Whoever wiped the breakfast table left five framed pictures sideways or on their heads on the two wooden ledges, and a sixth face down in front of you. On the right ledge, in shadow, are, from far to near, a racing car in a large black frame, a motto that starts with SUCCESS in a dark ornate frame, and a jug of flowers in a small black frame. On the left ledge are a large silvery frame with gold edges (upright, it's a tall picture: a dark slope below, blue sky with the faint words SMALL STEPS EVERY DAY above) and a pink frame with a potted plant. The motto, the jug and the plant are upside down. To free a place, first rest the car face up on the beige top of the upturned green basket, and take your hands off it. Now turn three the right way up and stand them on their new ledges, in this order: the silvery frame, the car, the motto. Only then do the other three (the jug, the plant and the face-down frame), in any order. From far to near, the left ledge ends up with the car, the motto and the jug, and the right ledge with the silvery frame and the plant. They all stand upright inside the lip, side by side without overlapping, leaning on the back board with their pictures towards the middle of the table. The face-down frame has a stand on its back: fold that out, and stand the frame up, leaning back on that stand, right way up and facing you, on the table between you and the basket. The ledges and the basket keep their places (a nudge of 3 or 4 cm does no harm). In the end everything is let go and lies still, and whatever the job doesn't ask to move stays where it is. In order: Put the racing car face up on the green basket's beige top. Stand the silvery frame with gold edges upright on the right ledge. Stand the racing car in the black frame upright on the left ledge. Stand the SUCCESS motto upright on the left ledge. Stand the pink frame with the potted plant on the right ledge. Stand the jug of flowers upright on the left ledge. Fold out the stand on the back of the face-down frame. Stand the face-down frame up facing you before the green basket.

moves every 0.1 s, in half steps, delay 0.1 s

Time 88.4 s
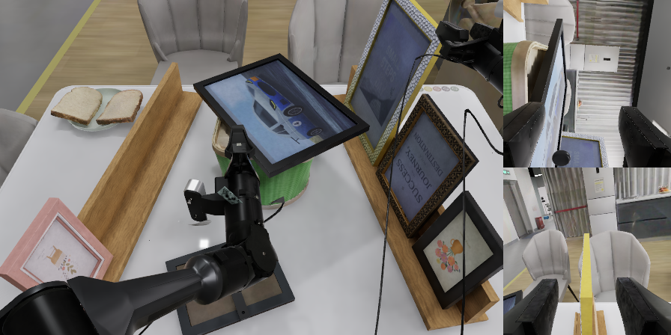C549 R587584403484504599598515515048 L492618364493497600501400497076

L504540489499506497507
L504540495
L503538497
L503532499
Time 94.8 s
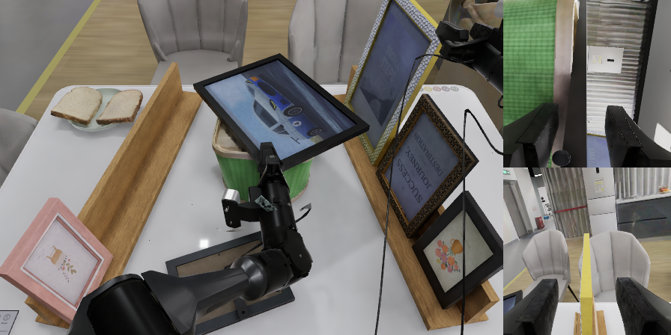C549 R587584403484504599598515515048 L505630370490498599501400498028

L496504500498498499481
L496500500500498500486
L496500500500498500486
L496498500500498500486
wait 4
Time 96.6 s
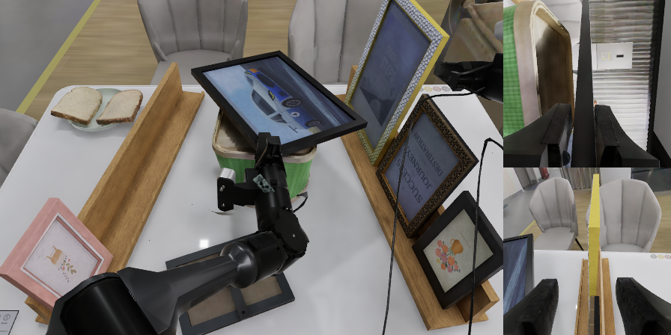C549 R586597389474537589596516521048 L502622373491503600512401504015

R518534464472504496500 L458400523515510518490
R519526466474506495500 L458402523513512522490
R520524469476506495500 L459402523511512523490
R520522469476506495500 L453400523512512526490
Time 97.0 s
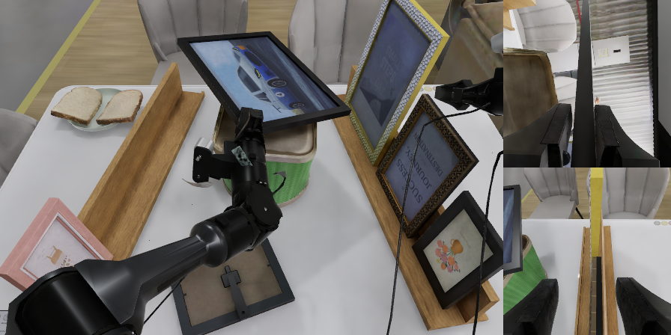C549 R586603381473554580596517521048 L494612378494501600524403502015

R520524473476506495500 L447400523512512526490
R520524473476506495500 L445400522512512526490
R518522479479506494500 L440402523512512526490
R518522485482506496500 L439404520511512528490
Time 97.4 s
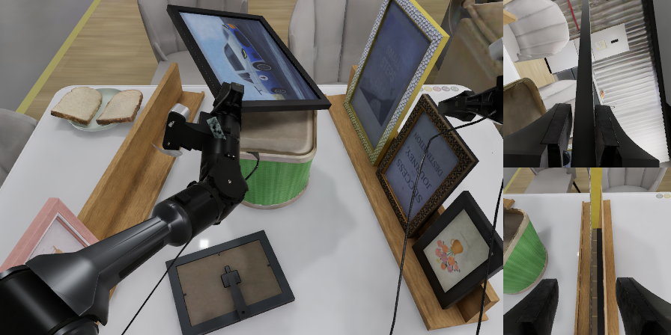C549 R586606374474567569597518519048 L484601384501500600540408500015

R517520489485506494500 L439406520510512525490
R515516499491506497500 L437404520510510525490
R512514507496506499500 L434402518510510525490
R512512513500506500500 L432402516511510523490
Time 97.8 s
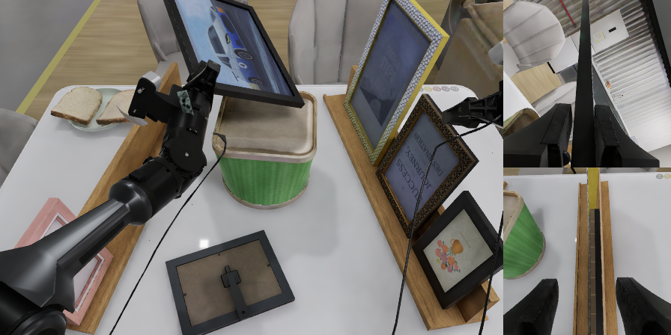C549 R587607371476573565597517517048 L475595388507501600553415497015

R512512515 L427404514511510523490
R512510515 L425406513509508522490
R512512515 L428408512509508521490
R510510514 L423412512507508522490
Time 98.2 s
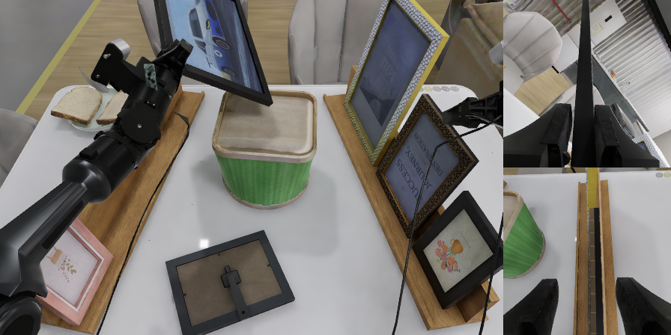C549 R587607370476573564597517516048 L463588393513503599567426493015

R510508512 L421416511507508522490
R505504508 L431426509506506517490
R503502503 L429440512503508520490
L426452515499508521490
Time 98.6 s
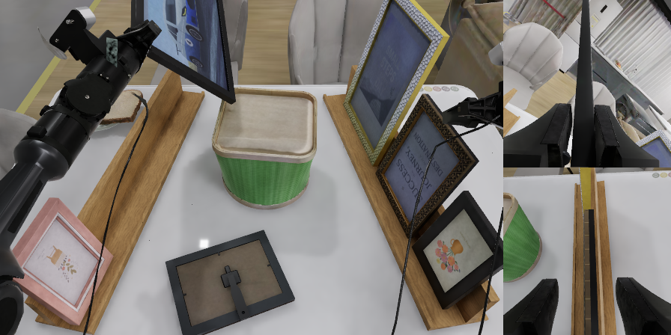C549 R588609372478572565597517515048 L449581397518506598580441489015

L448458509500506513490
L450470507498506512490
L449478511497508514490
L455490518496512518490
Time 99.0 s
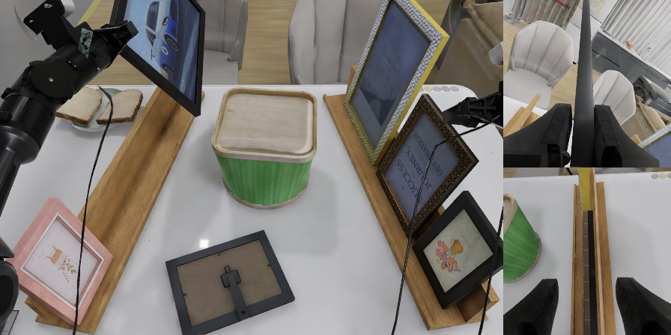C549 R589609372478572565597517515048 L440584400521516596588454489015

L456502520495512519490
L465514521495512519490
L475520523496512518490
L489494513502508507490
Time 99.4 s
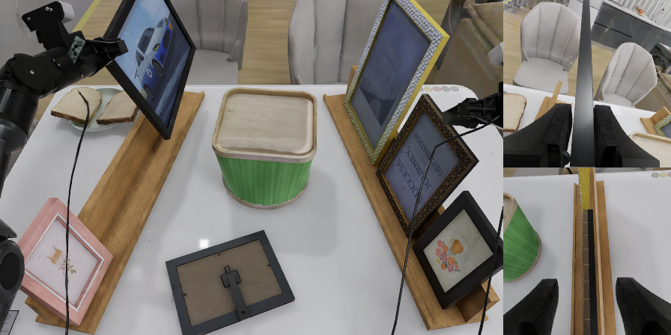C549 R589609372478572565597517515048 L432595405524532592595471485015

L496492511503508503490
L498486510504508500490
L500476511508506496490
L499474508508504495490
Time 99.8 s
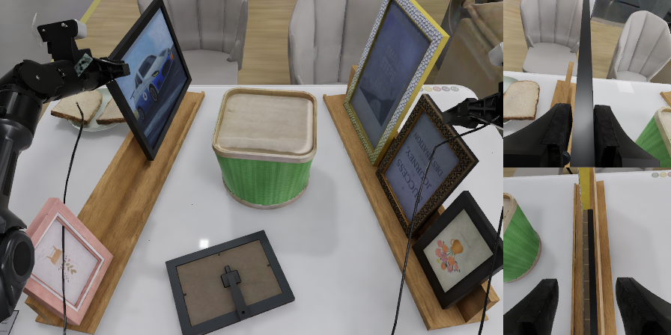C549 R589609372478572565597517515048 L429608408525544586597483480015

L502470507510502491490
L502462505512502490490
L504452506513502488490
L505444504514500486490
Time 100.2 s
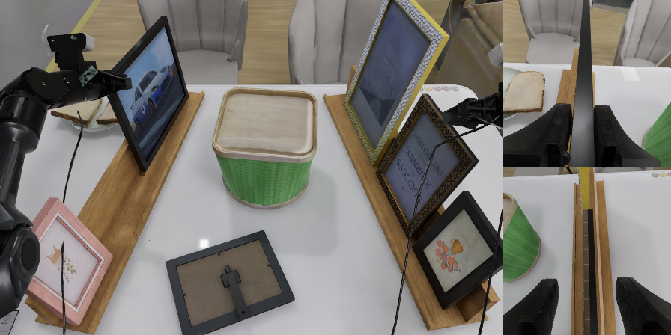C549 R589609372478572565597517515048 L428615409525549584597487479015

L506440502515500482490
L504444500515498482490
L503448499515498482490
L500452500514498480490
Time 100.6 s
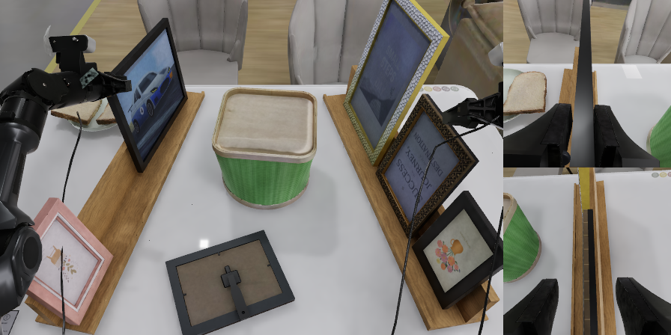C549 R589609372478572565597517515048 L427616409525549584597490477015

L500454500512498479490
L500452500512496479490
L503450499513496481490
L504450500513498481490
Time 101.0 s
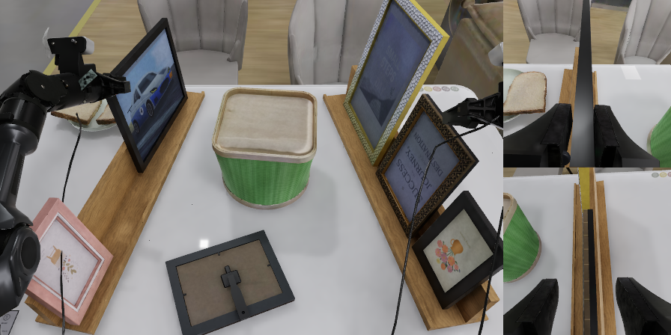C549 R589609372478572565597517515048 L427616409525548584597489477015

L504450500513498481490
L504448500511498481490
L503448499511498481490
L504450500511498483490
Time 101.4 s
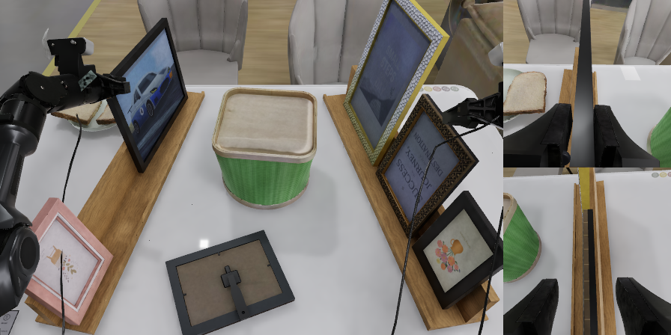C549 R589609372478572565597517515048 L426616409526548584597488478015

L506452500510498484490
L511458500509498486490
L511462500508500490490
L509472499507500494490
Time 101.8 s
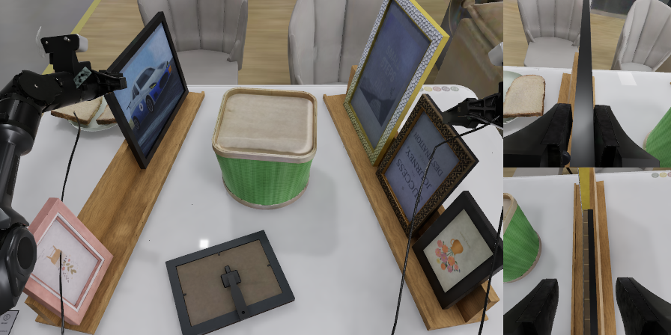C549 R589609372478572565597517515048 L426613410527544585596484478015

L506486500
L504498500
L504506501
L502508501
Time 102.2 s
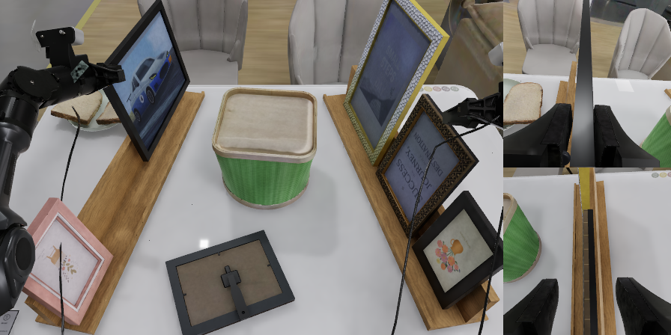C549 R589609372478572565597517515048 L426610410527541587596483478015

L500506500
L500506500
L500506500
L500506500
L500506500
L500506500
L500504500
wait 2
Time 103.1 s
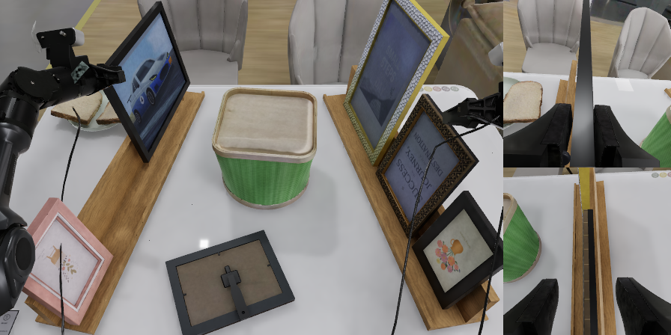C549 R589609372478572565597517515048 L426610410527542587596482478015

hold
L500512504502500501490
L501524509505500504490
L497532509
L495532509
L496528505
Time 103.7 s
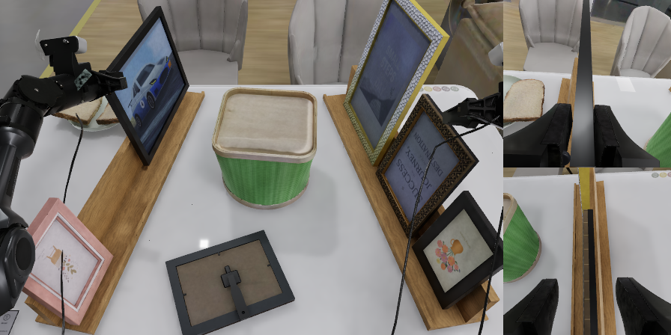C549 R589609372478572565597517515048 L426615411526541587596484479015

L497524503
L499520502
L502516501497502501490
L502516501
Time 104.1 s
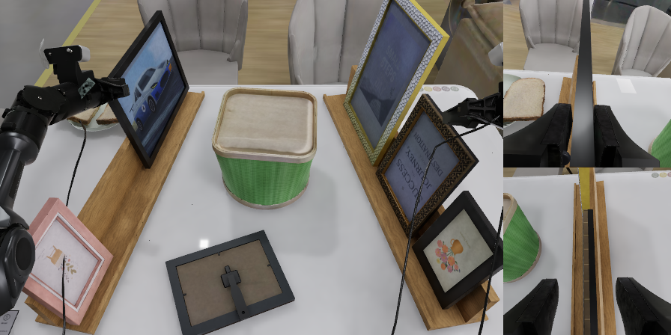C549 R589609372478572565597517515048 L425618411526540588596484479015

L503518499
L503522499
L503526499
L503520499
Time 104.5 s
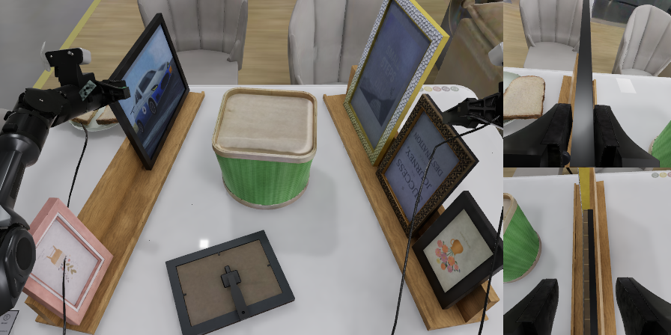C549 R589609372478572565597517515048 L425620411526540588596483479015

L503514499
L501510498
L501510498
L503510499
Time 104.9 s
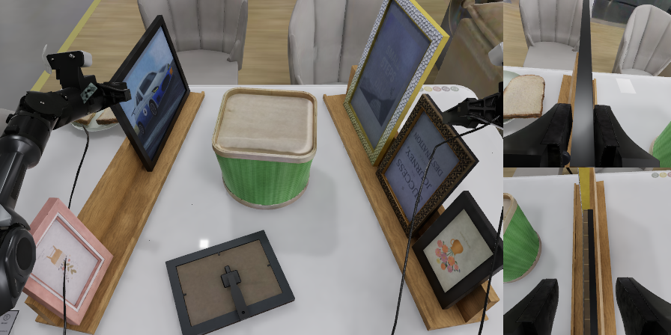C549 R589609372478572565597517515048 L425621411526540588596483479015

L501510498
L501508498
L501508498
L501508498
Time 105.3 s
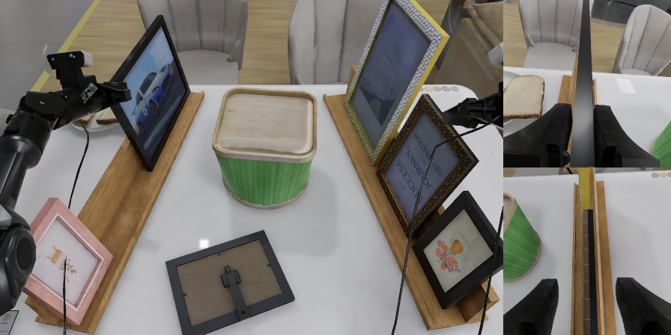C549 R589609372478572565597517515048 L426621411526540588596483479015

L501508498
L501508498
L501508498
L501506498
L501506498
L500506500
L500506500
L501506498
L500506500
L500506500
L500504500
L498504499
L500504500
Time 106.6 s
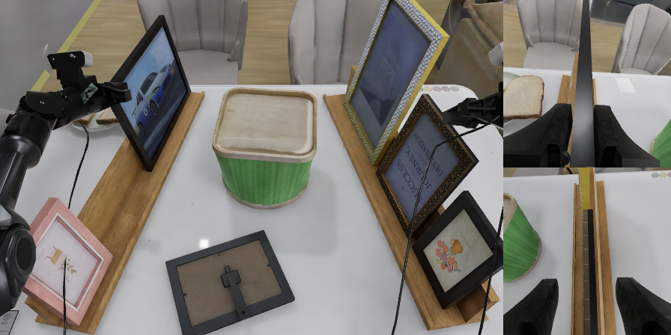C549 R589609372478572565597517515048 L426621411527540588596484478015

L498504499
L498504499
L498504499
hold
R503514510501500496500 L498504499498500499535
R506526519504500495500 L500504500498500499535
R500544528 L500504500499500497527
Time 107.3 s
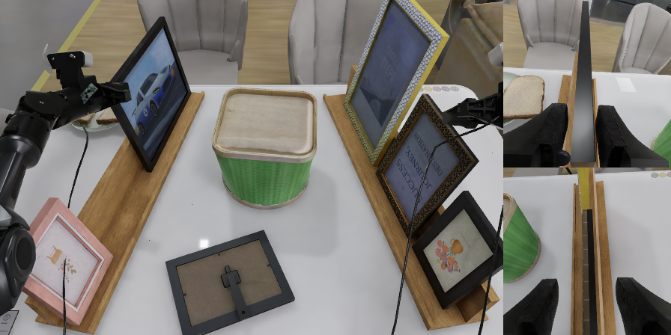C549 R589610373478572566598516514048 L425621411526540588596485478031

R496558533 L508502501500500496508
R492564533 L513502500
R488564532 L513502500
R489552524497498503500 L506502489497502497500
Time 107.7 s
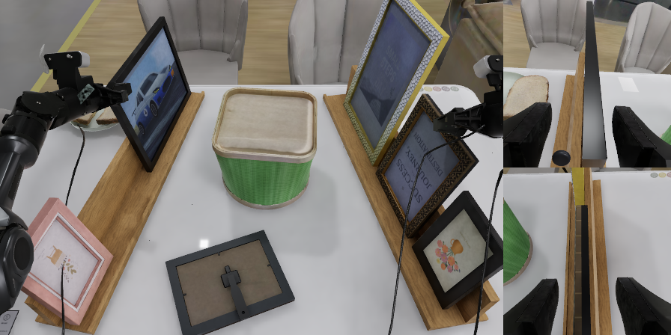C549 R588618377480572566598514515048 L424621411526540588597486478049

R489542519 L499504478
R491526512 L493488461
R493514506 L490468452
R497506503 L485458454
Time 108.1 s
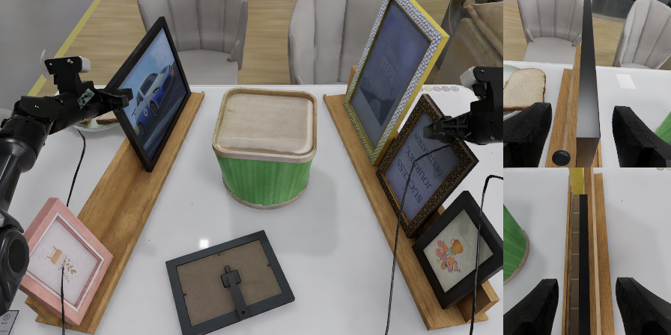C549 R587623379479573566598515515048 L424622407527542587596484478049

R497504503 L485460460
R497504503 L491472467
R497504503 L493482472
R497504503 L496488475
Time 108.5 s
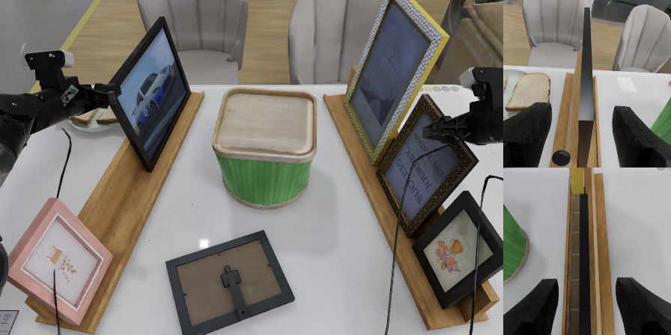C549 R587624379479573565598515515048 L422615401526540588596485478049

L497492480
L496494482
L497496484
L497496484
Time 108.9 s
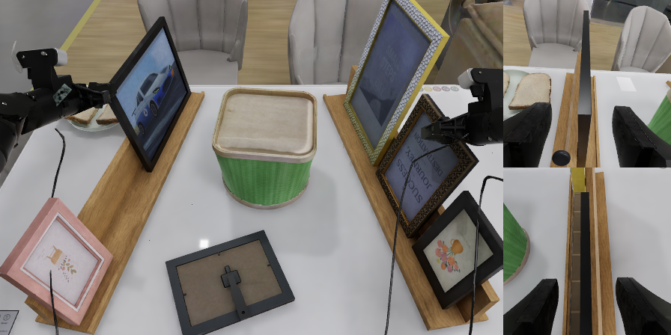C549 R587624379478573565598515515048 L421612399526540588596485478049

L497498484
L500502489
L500504494
L501508496
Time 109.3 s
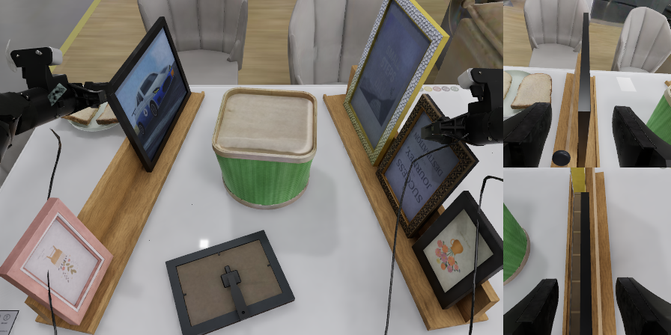C549 R587624379478573565598515515048 L421611397526540588596485478049

L501508498
L501508498
L501508498
L501508498
L501506498
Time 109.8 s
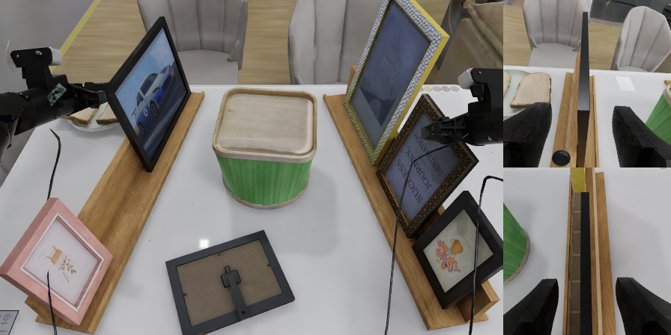C549 R587624379478573565598515515048 L421611397527540587596485478049

L500504500
hold
hold
hold
R500500500500500500460
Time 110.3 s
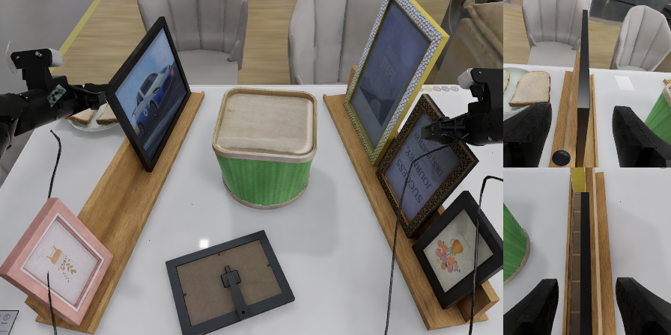C549 R587624379478573565598515515048 L421611396527541587596484477049

R500498500500500500460
R500500500500500500467
R501500498500500500485
R509502499500500496487
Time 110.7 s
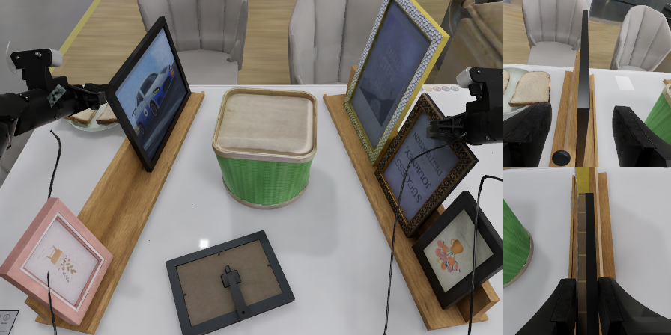C549 R585624379477572565597517515015 L421611396527541587596484477049

R509500499500500496487
R509500499501500496487
R507494498 L504502495498500493513
R505488498 L510502491496500488513
R503478497499500497490 L516500485492500480507
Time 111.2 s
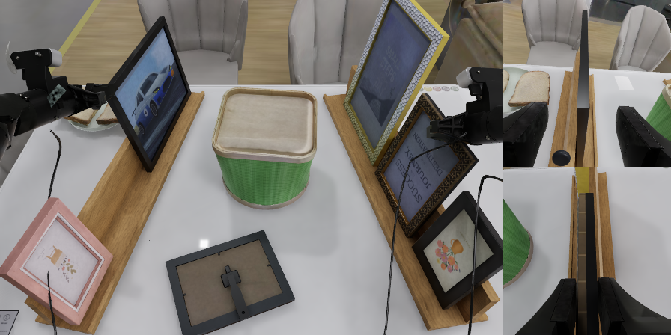C549 R586624379477572565597517515015 L421611396528541587596483477058

R500466496 L521496478490502475500
R493454495 L526488471488502468500
R487444495502502501490 L528484465487502465500
R473428488504504512490 L531482462485502460500
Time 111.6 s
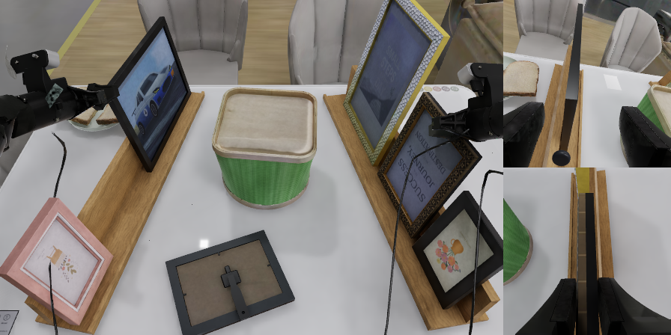C549 R586622379478574563598516515015 L424611393533541585593470478061

R461416479505506521490 L534480459484502458500
R457402471507508532490 L539480459482502455500
R454388468509510540490 L539480457482504455500
R457384467512512547490 L542480456481504453500
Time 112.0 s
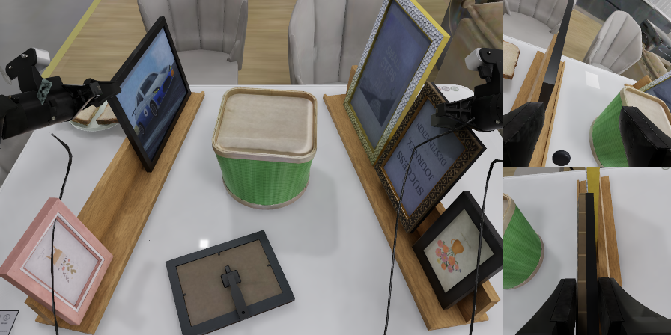C549 R583613377475572564597523512015 L428607387541540582584450482061

R461384467511514551490 L543480454479504452500
R460392468512514555490 L545478453480504450500
R456398469511514557490 L548478451478506449500
R448408472508512560490 L550478452478506449500
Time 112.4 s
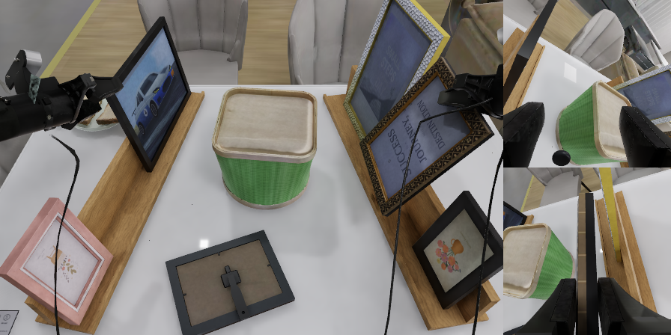C549 R579599373466562570590543506015 L434603381550536578570430488061

R443418475505512562490 L550478452476506449500
R433434480502510565490 L549480454476506449500
R423444482502508565490 L551480455476508449500
R413452487499506566490 L553480455478508449500
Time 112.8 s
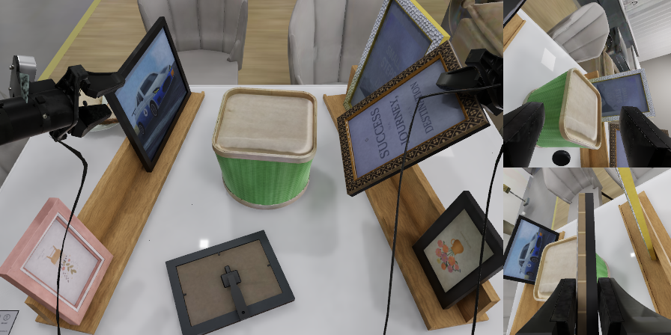C549 R573589369456551574576565501015 L440598374558531575551414496061

R402458489499502566490 L555480456478510449500
R395466491495500566490 L554482458478510449500
R392472492493498566490 L555482461477510451500
R421474494494498551490 L545492472483510464500
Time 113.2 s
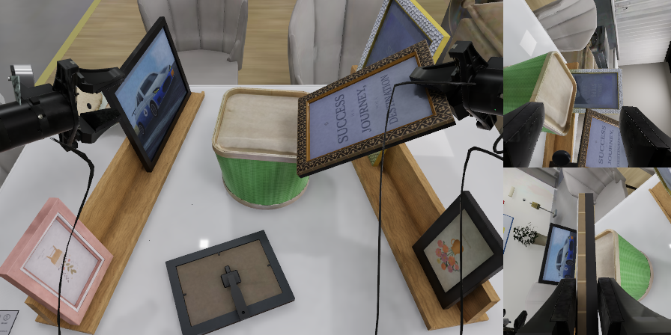C549 R559587368446539575556583497015 L445593368564523573530405504061

R421478494492496550490 L546492474485510467500
R415480492491496552490 L548494475483512466500
R428480493492496544490 L542498479485512471500
R419482489490492545490 L542496479485512471500
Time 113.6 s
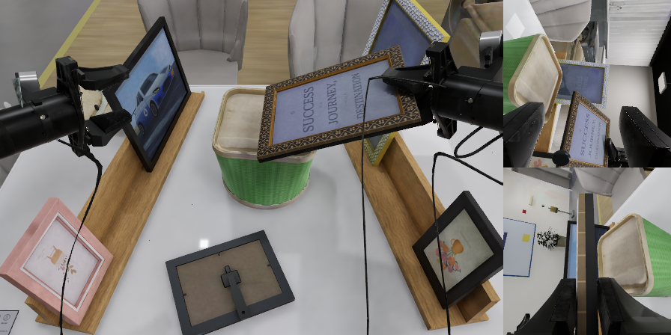C549 R549588368440531574539592494015 L449590365567518572516402510061

R414484490487490546490 L544496478487512472500
R425484489489492543490 L541498481488512474500
R428488488487490542490 L540502485489510477500
R431492490485490539490 L538504489490510481500
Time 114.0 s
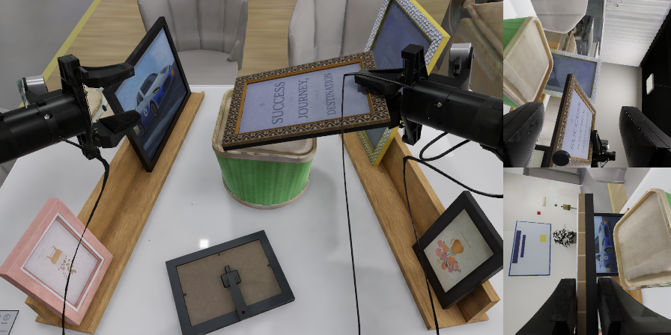C549 R539588368435524572525596491015 L453588362569515570507401513061

R435494491486490538490 L536506490492510482500
R442494489488490532490 L530506494491508484500
R447492489490488528490 L525508496492506486500
R452490486490488526490 L523510500493506489500
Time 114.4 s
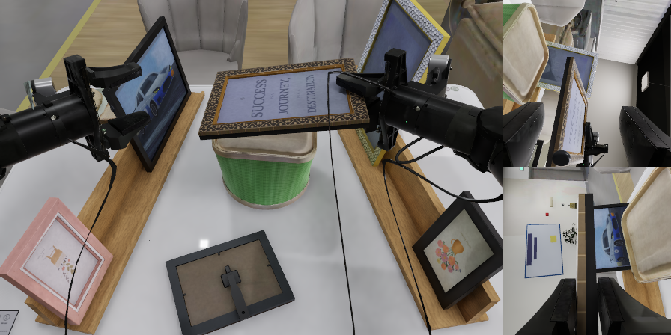C549 R532590369433520572514598486015 L457587361571513569504401515061

R454488485491488524490 L523512500493506489500
R455488483491486524490 L523512502493506489500
R455486483492486523490 L523512502493506491500
R456486482492486523490 L521514501493506491500
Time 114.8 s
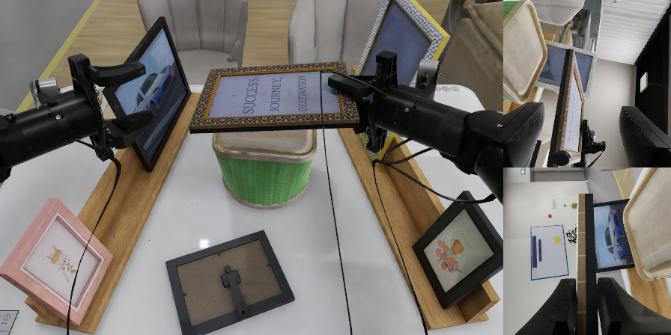C549 R529591370433519572510598483015 L458587361571512569503401515061

R454484481492486523490 L521514501493506491500
R459482478494486521490 L519512501495508492500
R465480479495486519490 L517512500495508492500
R470480478496486518490 L515512499495508492500
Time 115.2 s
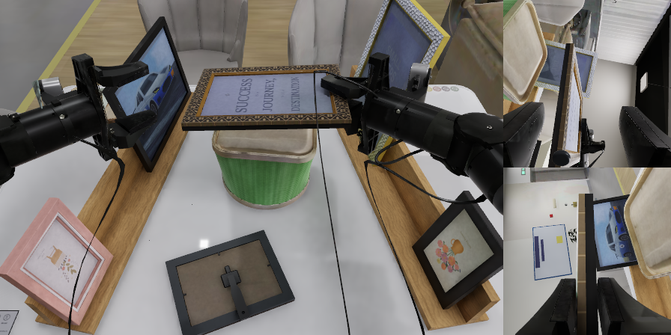C549 R527592370432518571507598482015 L459587361571512569503401515061

R472480479496486518490 L515512499493508491500
R472480479496486516490 L515512501493506491500
R472480479496486516490 L515512499495506492500
R473482480497486514490 L511510498496506494500
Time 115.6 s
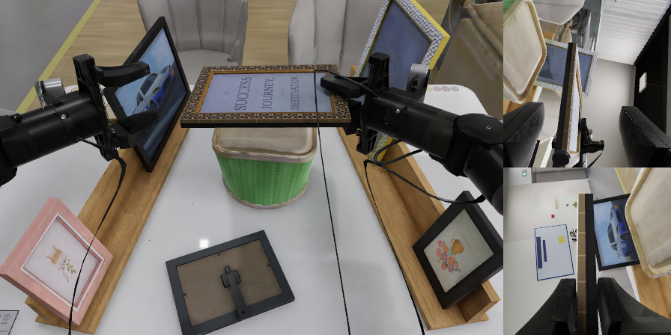C549 R526591370432517571504598481015 L460587362572512569501401516061

R477486481498488510490 L508508496497506497500
R484490486500490506490 L505506498
R492494493
R497496497
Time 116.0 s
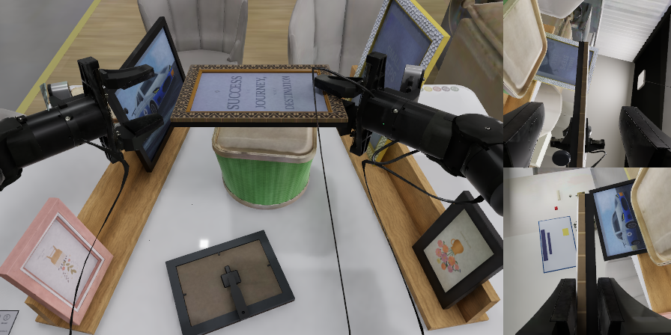C549 R523590368427514567501598480015 L461588362574511567499402518061

hold
hold
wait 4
L512500502501498503500
L526500505502496505500
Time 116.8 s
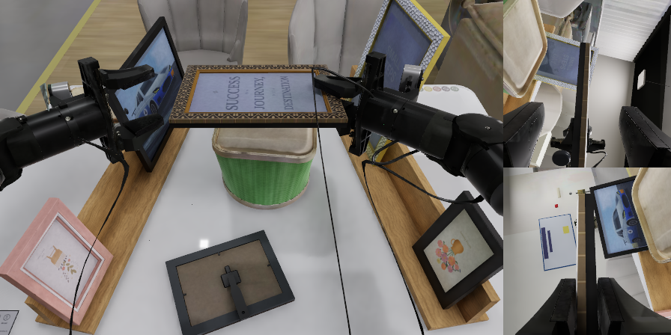C549 R523590367427514566500598480015 L461588362574511567499402518061

L543502511502496505500
L545500517502496505500
L537498516503496503500
L530498517
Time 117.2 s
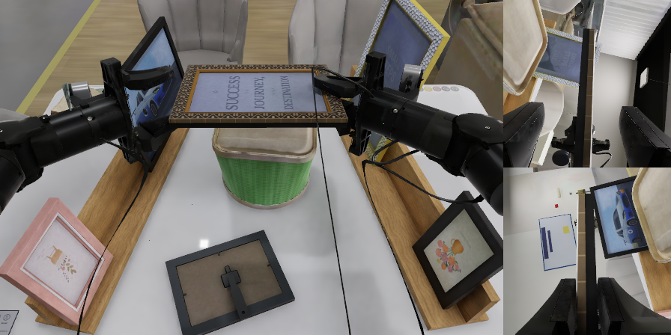C549 R523589367427514566500598480015 L469589362574512566501402518061

L524498517
L519496518504494501500
L514494514504496501500
L510492512503496503500
